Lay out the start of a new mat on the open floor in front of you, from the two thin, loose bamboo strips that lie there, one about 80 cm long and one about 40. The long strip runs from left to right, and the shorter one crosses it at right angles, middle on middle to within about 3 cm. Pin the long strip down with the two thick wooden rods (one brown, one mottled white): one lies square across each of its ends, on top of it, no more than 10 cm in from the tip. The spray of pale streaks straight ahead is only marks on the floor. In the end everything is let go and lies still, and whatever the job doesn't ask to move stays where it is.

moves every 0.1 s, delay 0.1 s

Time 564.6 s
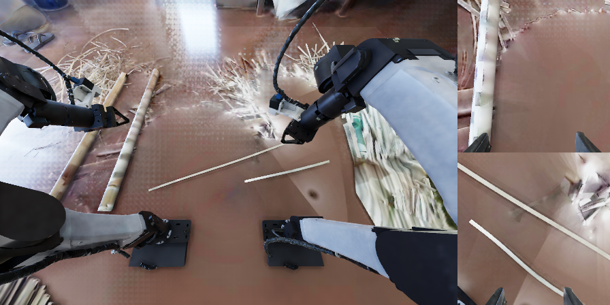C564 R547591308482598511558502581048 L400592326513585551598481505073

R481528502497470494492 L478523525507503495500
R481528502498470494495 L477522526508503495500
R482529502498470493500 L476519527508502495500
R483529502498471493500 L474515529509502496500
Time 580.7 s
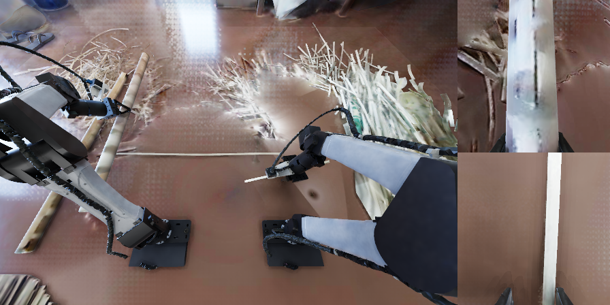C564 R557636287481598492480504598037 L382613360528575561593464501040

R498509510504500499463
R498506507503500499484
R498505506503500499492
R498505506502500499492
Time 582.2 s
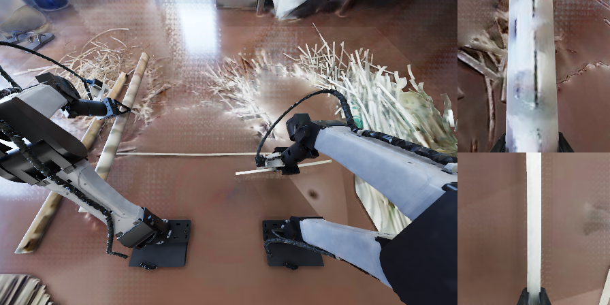C564 R545625291482598495494504600009 L382613360528575561593464501040

R466493525504528500492
R469493525505522500492
R466495526505524500492
R465495528505527500492
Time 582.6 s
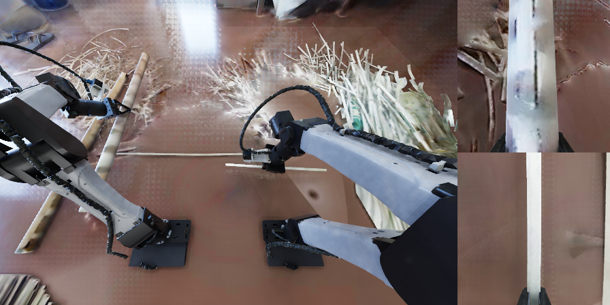C564 R535624294482598497514505599009 L382613360528575561593464501040

R470495525505522500492
R467494528506524500492
R465494530506527499492
R469495528506522499492
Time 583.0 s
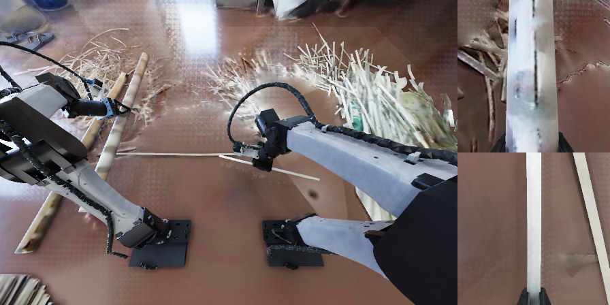C564 R526625297483599500534506594009 L382613360528575561593464501040

R465495529507524500492
R464494529507526500492
R468493527507522500492
R464493528507523500492
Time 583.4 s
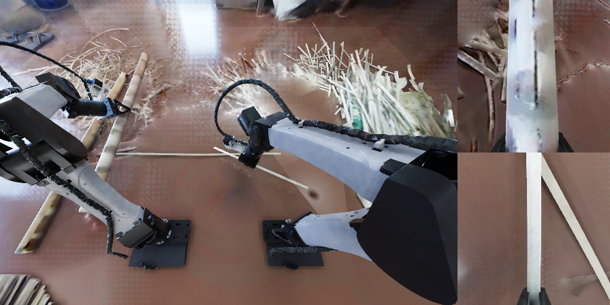C564 R516625301486599503552505585009 L382613360528575561593464501040

R463494529507526500492
R467494527507522500492
R464494526507523501492
R462493527507526501492
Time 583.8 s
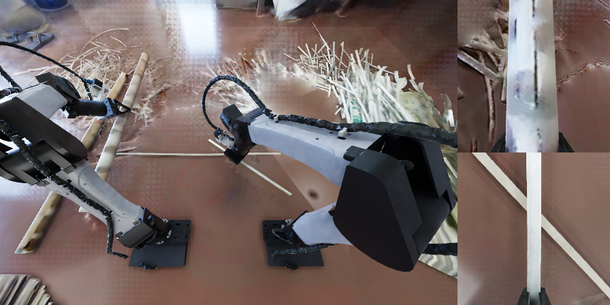C564 R506625305488599506567504574009 L382613360528575561593464501040

R466493525507522501492
R463494524506523500492
R463495523506525500492
R468495523506521500492
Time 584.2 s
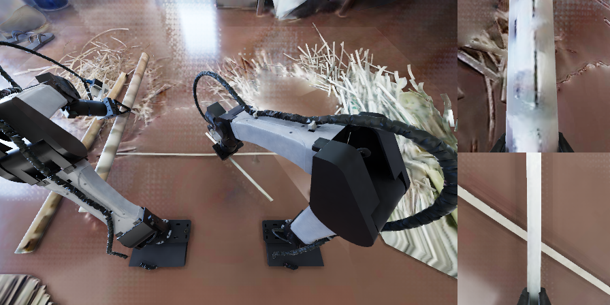C564 R496625309491599509581502559009 L382613360528575561593464501040

R466497521506523500492
R465499522505525500492
R469499521506521500492
R465501520506522500492
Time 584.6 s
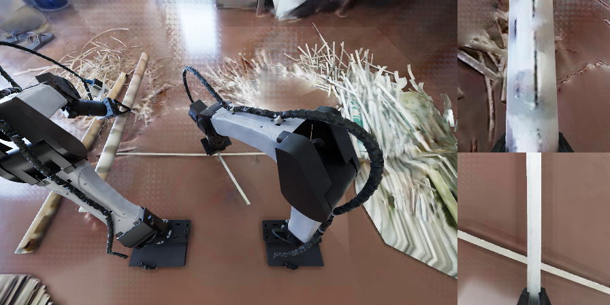C564 R485626314494599512591501542009 L382613360528575561593464501040

R468501518505523499492
R468499520506521500492
R472499517506519500492
R478498514505517499492
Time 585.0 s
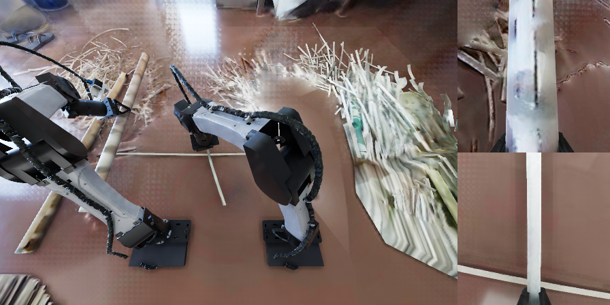C564 R475628318496599513597500524009 L382613360528575561593464501040

R479497515505515499492
R481498513505513499492
R485499510505511499492
R488499509505509499492
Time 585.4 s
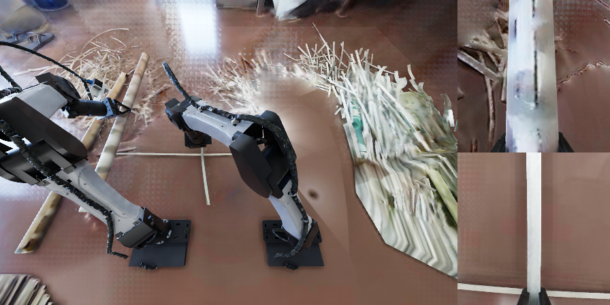C564 R470628320499599513599500511009 L382613360528575561593464501040

R488498510506507499492
R487497511506507499492
R486498511506507499492
R487498510506506499492
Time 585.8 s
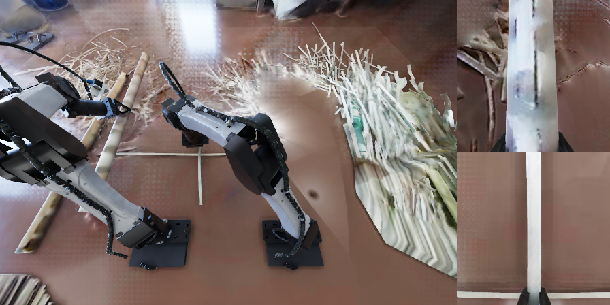C564 R467628321500599513600499504009 L382613360528575561593464501040

R491499508506504499492
R494498507506503499492
R494497507506502500492
R494497508506501500492
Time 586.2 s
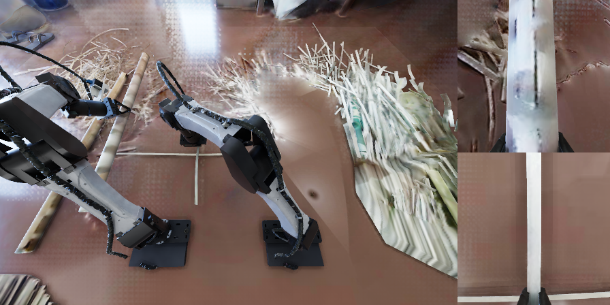C564 R466629321502599513600498501009 L382613360528575561593464501040

R493497508506501500492
R493497508506500500492
R495498506504500500492
R497500504
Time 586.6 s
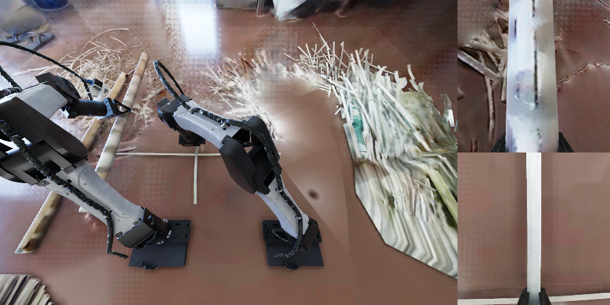C564 R465628322502599516600498500009 L382613360528575561593464501040

R499500503
R499500502
hold
hold
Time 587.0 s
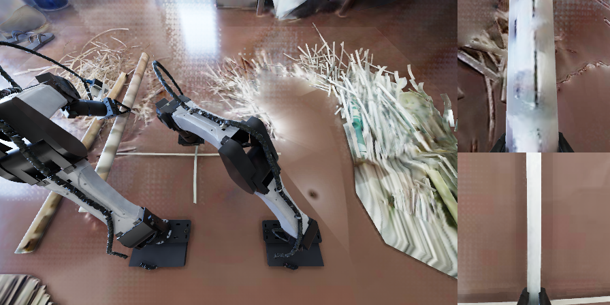C564 R465628323503598518600497500009 L382613360528575561593464501040

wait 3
R501505501
R501510502500501501492
R501519503 L503500501
R502529502499502500492 L507500502
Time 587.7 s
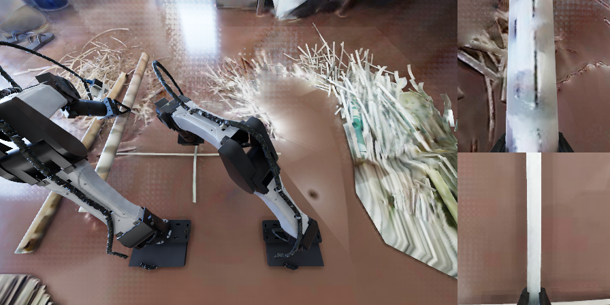C564 R464629324502598519600498500009 L382613360528575561593464501040

R502530501 L516500504
R502528501 L524498507
R502521500 L535493512
R502514500 L540485516504500503490
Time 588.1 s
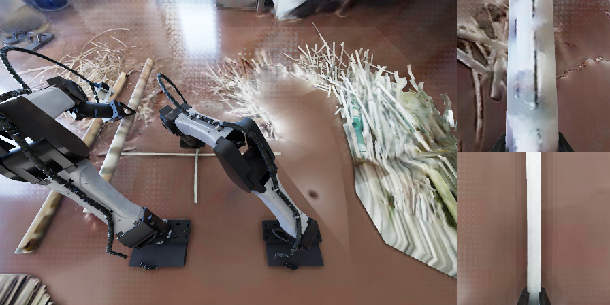C564 R464636324502598518600498499009 L387617360530576557592462502040

R503510499 L530481516506500503490
R504509498499501499530 L528480516506499504490
R505509497499501499530 L527483516506498504490
R505509497498501499522 L531487515505496504490
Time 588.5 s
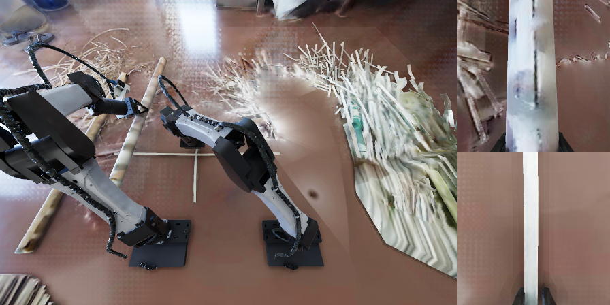C564 R463637325501598519600499499026 L401616363532576557592462499040

R506501497 L534488514504496503490
R506495496 L538487516504497503490
R505489494 L539486518505497503490
R505489495 L523485515506497503490
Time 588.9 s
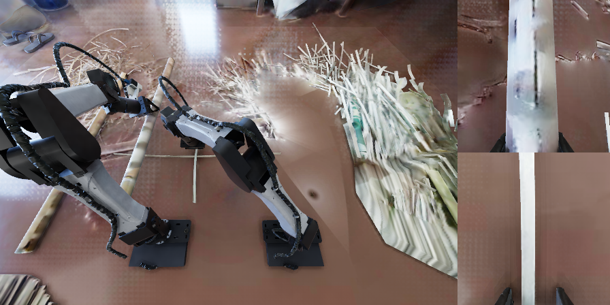C564 R463638325501598520600499498037 L414616365532577555593462500040

R508475492 L521485515506496503490
R510461491 L524485515507496504490
R511448490 L530485515506495504490
R508449493 L521485513506496504490
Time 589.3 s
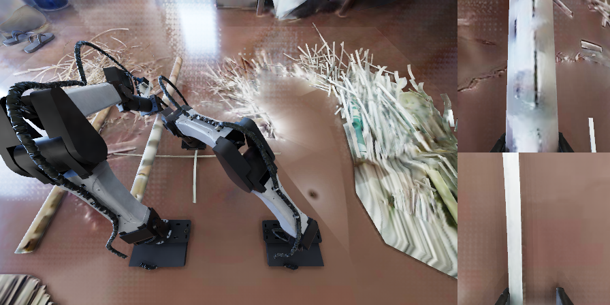C564 R466636322505599516600495498037 L425616366531577555593462500040

R510444492503500504500 L526484515507497503490
R515444490503500503500 L527484515508497503490
R522444486 L531484515507496504490
R519456488 L520484515507495504490
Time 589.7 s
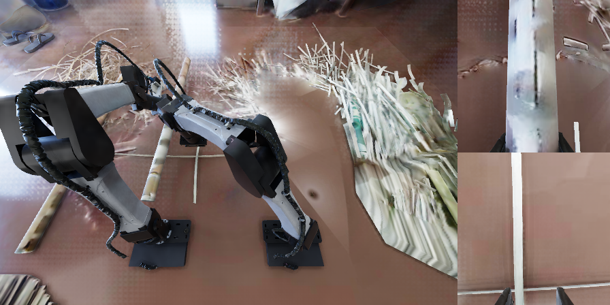C564 R468624320503598518600497498037 L436617367532578554593463500040

R523460486501500501506 L524483515508496503490
R529464484501500500506 L526482515508496503490
R536461482 L531483515508495503490
R527463489 L522482515508495503490
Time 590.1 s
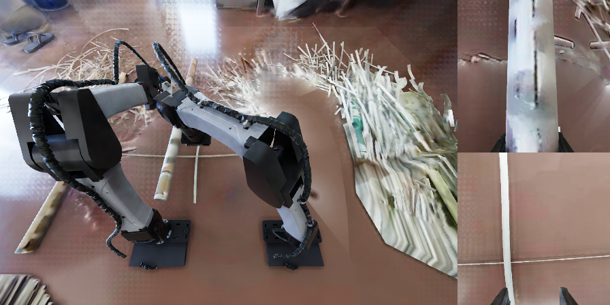C564 R474615316503598518600497498043 L447617368531579554593463500040

R528462490504499501506 L525482515509496503490
R533467488504498500506 L527482515509496503490
R541468484503498499500 L532482516509495503490
R531470490504498500500 L521482515509495503490
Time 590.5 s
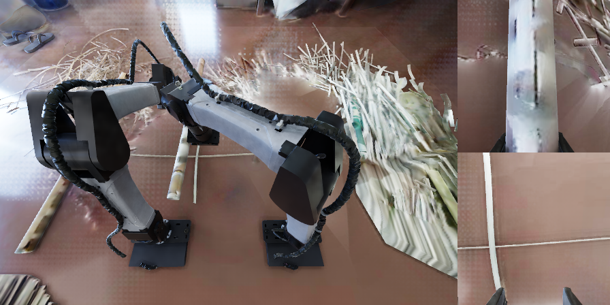C564 R482607312503598519600497497048 L458617368531579553593464500040

R532470491504499501506 L525482515509495502490
R535473489504498500506 L527482517509495502490
R543474486503498500500 L532482518509494502490
R534476491504498500500 L522481520510494502490
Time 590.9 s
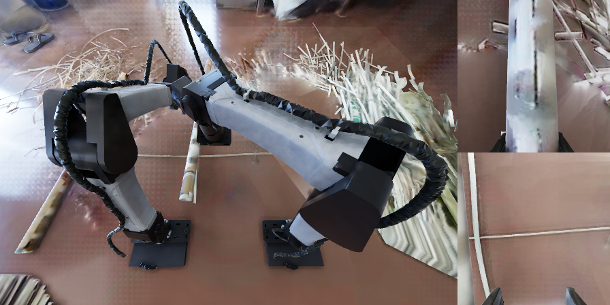C564 R491601309503598521600498497053 L469617367530580552594465500040

R534476491504498500507 L527481521510495502490
R537480490504497500507 L529483522510495502490
R545481487503497499500 L534485523510494502490
R535481490503498500500 L525489522509494502490
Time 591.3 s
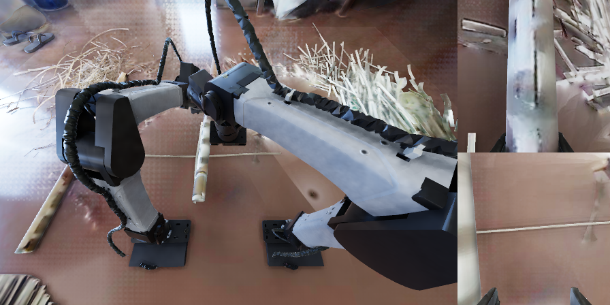C564 R502596307503597524600498497060 L480614367530579554594465499040

R534480491504497501506 L528495519507495502490
R537484490503497500506 L529497517506494502490
R544486487503497499500 L534497518506494502490
R534486491503497500500 L524495517506493502490
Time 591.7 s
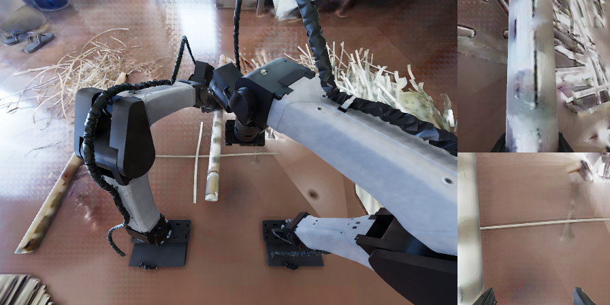C564 R513591305503596526600498496065 L491614367531578555594465498040

R533486490503496500506 L527495515507494501490
R536489489502496500506 L529495514506494502490
R543490487502496500500 L535496515506493502490
R532490489502496501500 L526496516506494502490
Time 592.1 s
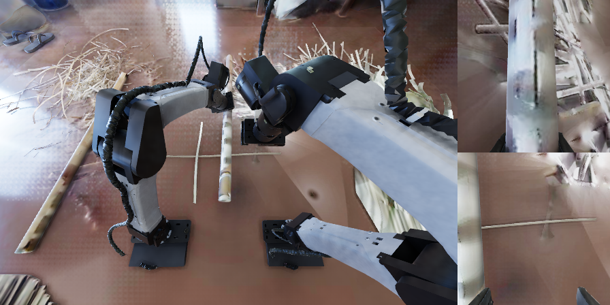C564 R525588304503596529600498495070 L502614366531578555594465498040

R530490489502495501506 L528498513507494502490
R531493489502494501506 L529501512506494502490
R540494488501495501500 L535502513506493502490
R529493490502495501500 L524501515507492502490
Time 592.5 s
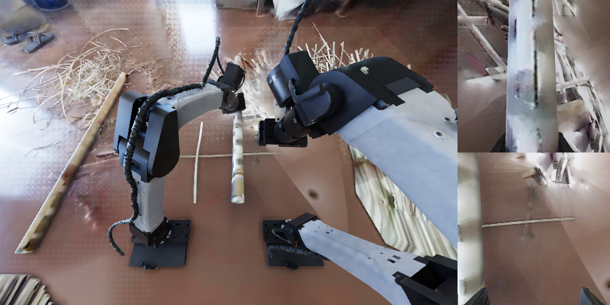C564 R537586302504595531600498494076 L514614365531578554594465497040

R526492491502493501507 L527504512507493502490
R526495491502492501507 L528507510507493502490
R536496490502494501500 L533509513507493502490
R527495490503494501500 L527507513507493502490
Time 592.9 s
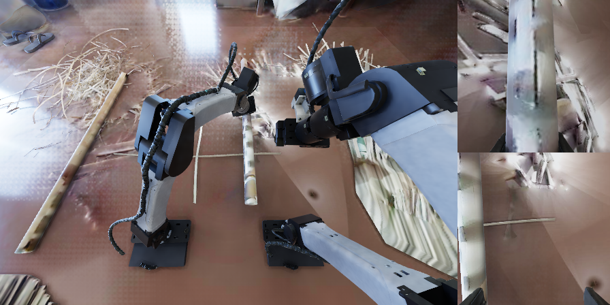C564 R549584301505594532600497493082 L524617364531578554594465497040

R525494492503492502506 L529508511507493502490
R526495493503491502506 L529509509507493502490
R534496494503493502500 L533511510508492502490
R524496494504492501500 L524509511508493502490
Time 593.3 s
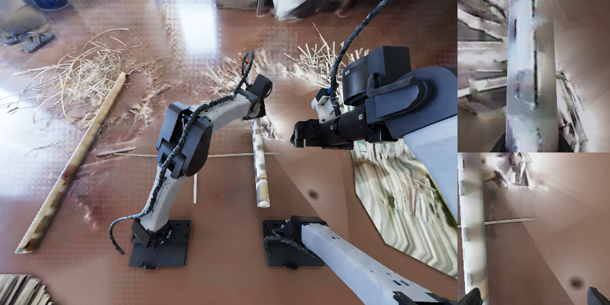C564 R561583300505594533600498492087 L535622362530579554594465497040

R521495496504491502505 L521510510507493502490
R524494498505491502505 L517511510507493502490
R533494499505492502500 L519511512508492501490
R522494501505492501500 L511507515509492502490
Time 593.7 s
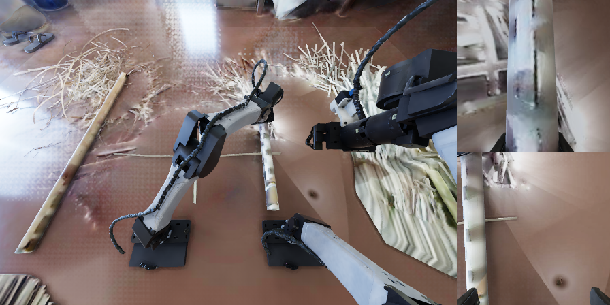C564 R573583298504594534600498492092 L545627360531579553594466497040

R521492504506491501500 L509509513508493502490
R520490505506491501500 L507509512508493502490
R524489505507493501500 L506509513508493501490
R519491505506493501500 L503512513507493501490
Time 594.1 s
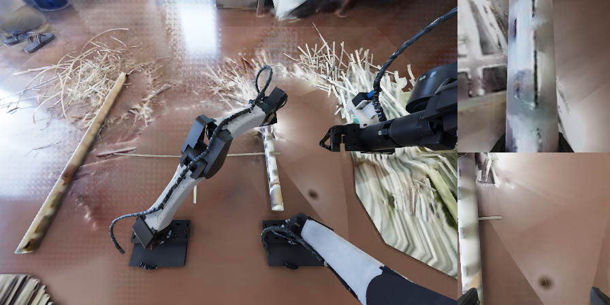C564 R583584297503594534600499493092 L548630359530579554594466498040

R511492505506492501500 L501515513507494501490
R504491505506493500500 L499516513506494501490
R499491505505494500500 L498517512506495501490
R496491505505495500500 L497516511505495502490
